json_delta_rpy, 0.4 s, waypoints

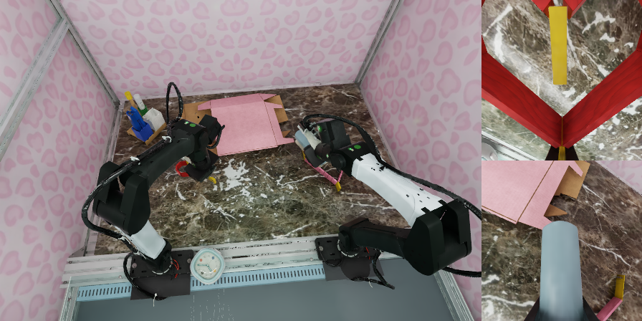R 306 -227 141, 64 7 -76, 43 -86 28, 34. L 254 143 101, 1 -3 -100, 74 -67 2, 3. Camera -164 39 869, 52 -2 -85, -8 -100 -3

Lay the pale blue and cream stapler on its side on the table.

{"right": {"position": {"x": -98.7, "y": 133.8, "z": 5.2}, "rotation": {"roll": -7.6, "pitch": -8.5, "yaw": 12.6}, "grip": 0.00}, "left": {"position": {"x": 0.2, "y": -0.1, "z": 0.1}, "grip": 0.00}}
